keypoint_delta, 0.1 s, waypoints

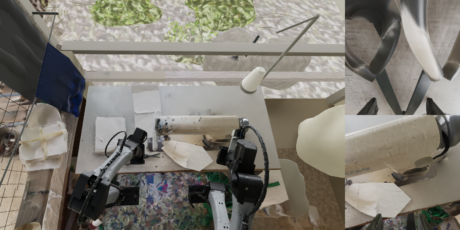R 255 753 158, 6 81 58, 97 9 -22, 41. L -122 1004 167, 13 99 -1, -7 2 100, 55. Camera 1018, 4 93 38, 100 -4 0

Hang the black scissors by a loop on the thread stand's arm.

R500500501495500500504501498 L500498500501499449494501559
